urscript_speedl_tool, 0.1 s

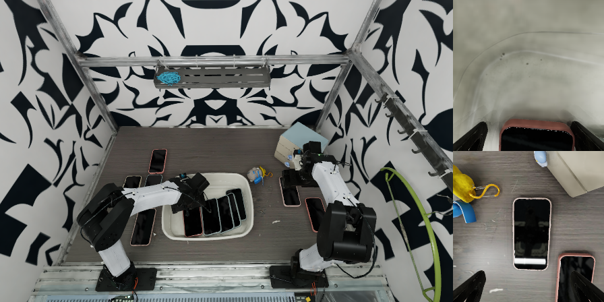R 288 772 454, -3 96 28, 100 3 3, 90. L -161 866 406, -12 94 32, 96 3 27, 91. Camera 885, 0 78 63, 100 0 0

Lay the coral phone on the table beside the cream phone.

speedl(in_tool([0.000, 0.000, 0.000, 0.00, 0.00, 0.00]), a=5) # right
rq_move(0) # right
speedl(in_tool([0.000, 0.000, 0.000, -0.02, 0.02, -0.01]), a=5) # left
rq_move(0) # left
